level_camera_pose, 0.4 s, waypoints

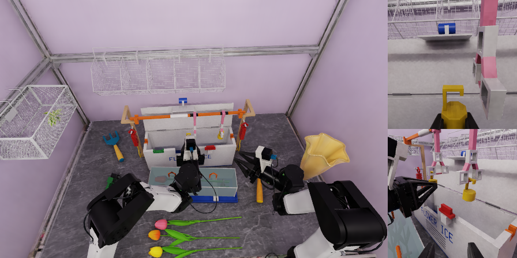R 166 622 415, -81 -9 58, 58 0 81, 35. L -24 611 480, -9 -10 99, 99 4 10, 21. Camera 809, -1 74 67, 100 1 0
R542656354419491558558500581035 L494653370491490599599504510021

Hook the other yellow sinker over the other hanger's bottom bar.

R542655354419491558558500581036 L495650371493486599600499507000
